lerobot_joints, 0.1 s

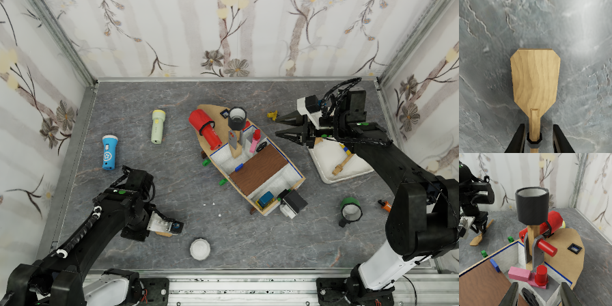R joints 5 103 76 -10 -75 -41, 402 -104 216, 11 98 -18, 99 -11 0, 39. L joints -9 75 36 -52 -2 92, 177 285 24, -2 5 -100, -98 22 3, 29. Camera 2 36 858, 45 0 -89, 0 -100 0
{"right_j1.pos": 5.5, "right_j2.pos": 103.3, "right_j3.pos": 75.7, "right_j4.pos": -10.4, "right_j5.pos": -74.6, "right_j6.pos": -40.5, "right_grip.pos": 39, "left_j1.pos": -9.1, "left_j2.pos": 75.1, "left_j3.pos": 36.2, "left_j4.pos": -51.6, "left_j5.pos": -1.8, "left_j6.pos": 92.1, "left_grip.pos": 29}

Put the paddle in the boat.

{"right_j1.pos": 5.5, "right_j2.pos": 103.3, "right_j3.pos": 75.7, "right_j4.pos": -10.4, "right_j5.pos": -74.6, "right_j6.pos": -40.5, "right_grip.pos": 39, "left_j1.pos": -8.9, "left_j2.pos": 75.7, "left_j3.pos": 35.0, "left_j4.pos": -48.6, "left_j5.pos": -1.8, "left_j6.pos": 92.5, "left_grip.pos": 29}
